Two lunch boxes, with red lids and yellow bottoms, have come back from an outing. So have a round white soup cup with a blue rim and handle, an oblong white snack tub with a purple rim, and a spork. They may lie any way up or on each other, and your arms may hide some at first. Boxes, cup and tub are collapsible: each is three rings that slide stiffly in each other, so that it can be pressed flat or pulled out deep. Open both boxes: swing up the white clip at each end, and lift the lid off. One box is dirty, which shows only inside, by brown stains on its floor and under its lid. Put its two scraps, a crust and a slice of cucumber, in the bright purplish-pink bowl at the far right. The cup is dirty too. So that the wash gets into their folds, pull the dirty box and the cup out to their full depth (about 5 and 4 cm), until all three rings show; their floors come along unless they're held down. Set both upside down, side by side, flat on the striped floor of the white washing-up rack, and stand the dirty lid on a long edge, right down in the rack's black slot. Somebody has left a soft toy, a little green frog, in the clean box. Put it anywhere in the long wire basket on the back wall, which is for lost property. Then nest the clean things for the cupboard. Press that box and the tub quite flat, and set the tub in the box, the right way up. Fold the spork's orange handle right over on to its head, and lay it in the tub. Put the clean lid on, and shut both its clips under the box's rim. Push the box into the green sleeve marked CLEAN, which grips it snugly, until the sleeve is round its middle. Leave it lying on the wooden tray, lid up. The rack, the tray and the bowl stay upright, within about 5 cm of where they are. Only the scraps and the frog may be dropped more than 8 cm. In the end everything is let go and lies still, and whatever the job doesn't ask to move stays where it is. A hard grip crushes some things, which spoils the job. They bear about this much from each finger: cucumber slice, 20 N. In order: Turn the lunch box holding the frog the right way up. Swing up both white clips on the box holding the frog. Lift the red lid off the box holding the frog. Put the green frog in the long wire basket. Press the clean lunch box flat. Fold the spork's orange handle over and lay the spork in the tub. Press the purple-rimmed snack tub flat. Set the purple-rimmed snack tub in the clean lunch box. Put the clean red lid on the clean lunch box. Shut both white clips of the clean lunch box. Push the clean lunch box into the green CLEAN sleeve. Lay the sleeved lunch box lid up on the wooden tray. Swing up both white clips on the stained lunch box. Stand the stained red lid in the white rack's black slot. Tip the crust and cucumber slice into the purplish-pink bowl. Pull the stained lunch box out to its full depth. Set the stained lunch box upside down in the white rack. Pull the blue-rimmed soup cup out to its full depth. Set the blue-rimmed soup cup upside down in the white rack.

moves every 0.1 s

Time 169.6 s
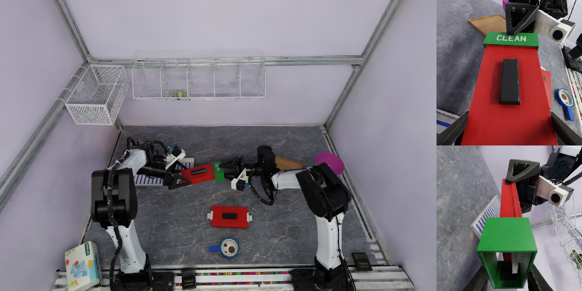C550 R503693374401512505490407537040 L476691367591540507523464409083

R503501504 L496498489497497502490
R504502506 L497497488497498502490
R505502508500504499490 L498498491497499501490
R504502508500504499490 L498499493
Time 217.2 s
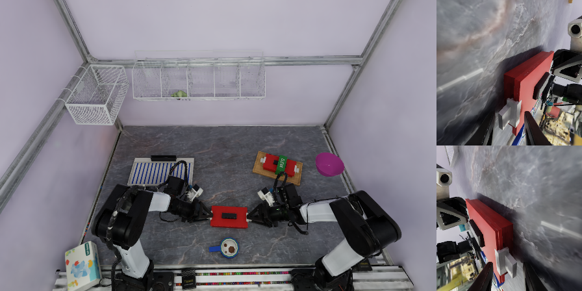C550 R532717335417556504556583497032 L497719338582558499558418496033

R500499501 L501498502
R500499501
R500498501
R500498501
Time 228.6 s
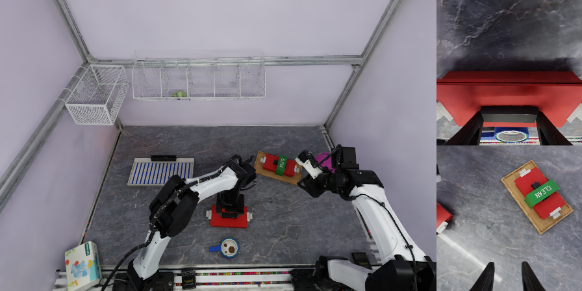C550 R577680353467582546581499559029 L515718338498599486600501492060

L493468494497500503500
L495455496
L497449498500500500500
L498446498
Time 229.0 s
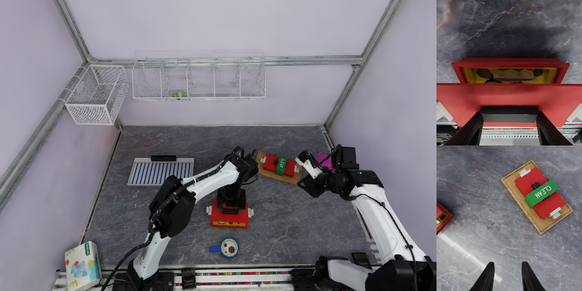C550 R577680353467582546581499559029 L515708338497599485600502492060

L498445497501500499500
L497457497
L495473495
L493485493
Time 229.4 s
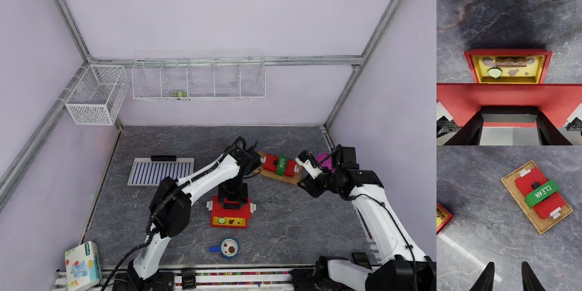C550 R577680353467582546581499559029 L516698339497599486600502492060

L495487495
L498488498
L499488499
L500489500
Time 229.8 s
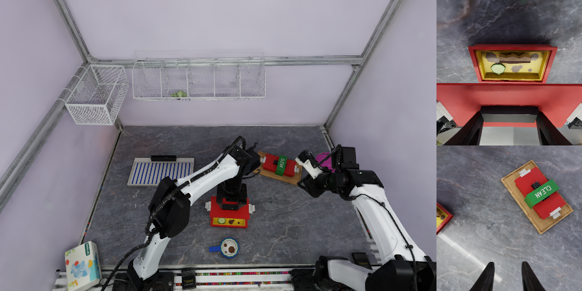C550 R577680353467582546581499559029 L514697337496599485600503492060

L501492501
L501496501
hold
L501502500
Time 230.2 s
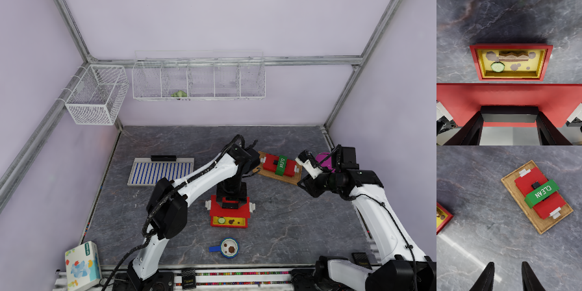C550 R577680353467582546581499559029 L515695338498599486600501492060

L501502500
L501502500
L501502500
L501502500
L501502500
L501502500
L501502501
L501502501
L501502501
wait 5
L486500524514500499500
L471498548528501497500
L455492560536501497500
L447481570542500495500
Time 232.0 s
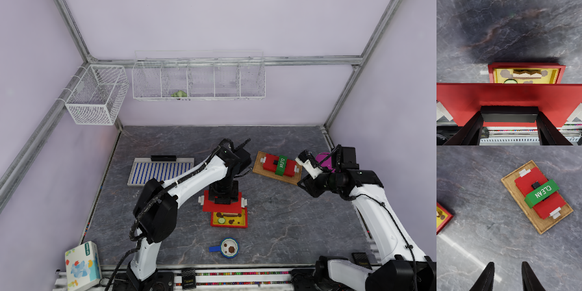C550 R577680353467582546581499559029 L505697346498600504600502493060

L448476573544500495500
L449478571544502497500
L451480570543502498500
L451479570543502499500
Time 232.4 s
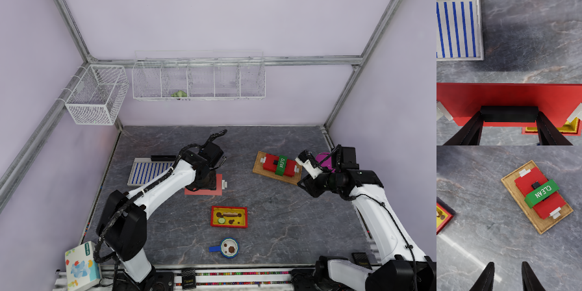C550 R577680353467582546581499559029 L487694363501593538600501496060

L454475568543502499500
L457471566543502500500
L460468563542502500500
L461465562542502500500
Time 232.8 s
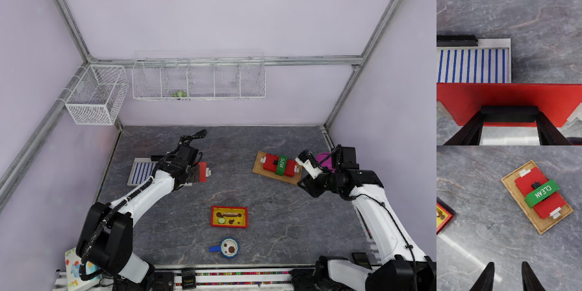C550 R577680353467582546581499559029 L471694377501578563600501497060

L461463559541502500500
L463459557541502500500
L465456554541503499500
L467454553542503499500
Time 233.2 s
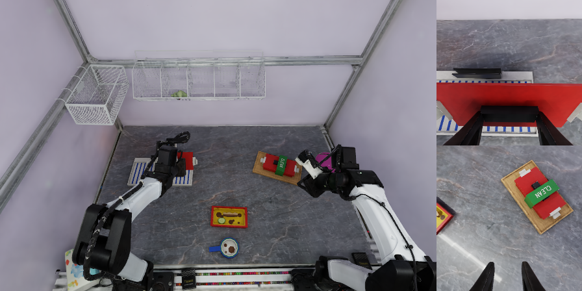C550 R577680353467582546581499559029 L457692390499558581600502500060

L467456551541503500500
L467460549540503501500
L466462545538503502500
L464461542538503502500
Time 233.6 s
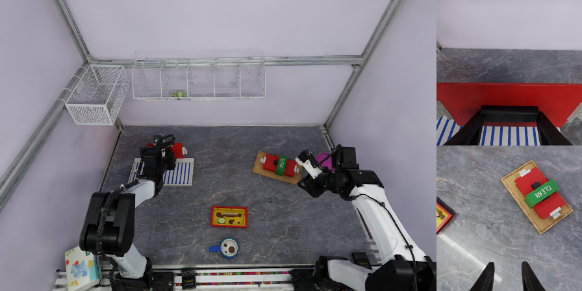C550 R577680353467582546581499559029 L445691403498538593600500502060

L471468534533503502500
L479476525528502503500
L491486515521503503500
L497493508517503503500
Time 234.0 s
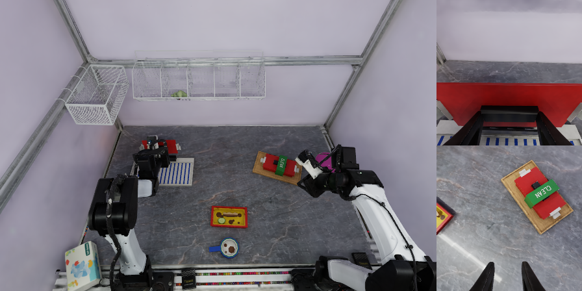C550 R577680353467582546581499559029 L439695409499526597600499501060

L498498505514502503500
L496502504512501503500
L495493504512500503500
L495482503513500503500
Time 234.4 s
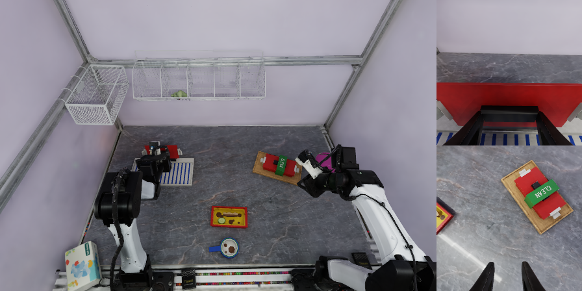C550 R577680353467582546581499559029 L439703409500527596600499501060

L495473504514500503500
L495471504514500503500
L496474503512500503500
L495476503512500503500
